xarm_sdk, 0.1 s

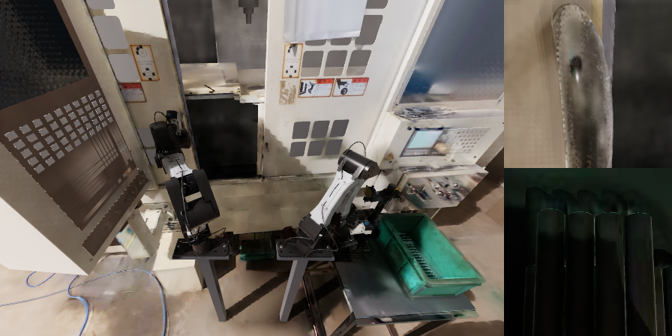R 103 -449 37, -5 -61 -79, -100 7 1, 63. L 344 295 465, 99 -6 -9, -6 -100 0, 12. Camera -408 -1 869, 78 1 -62, 1 -100 0
right.set_servo_cartesian([102.8, -448.8, 37.5, 179.2, -37.8, -93.3])
right.set_gripper_position(577)
left.set_servo_cartesian([343.6, 295.5, 465.2, 178.9, -85.0, -2.2])
left.set_gripper_position(109)

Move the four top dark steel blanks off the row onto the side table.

right.set_servo_cartesian([106.0, -450.7, 31.5, 179.7, -38.1, -93.6])
right.set_gripper_position(579)
left.set_servo_cartesian([340.5, 325.1, 465.3, 175.1, -84.3, 8.9])
left.set_gripper_position(0)
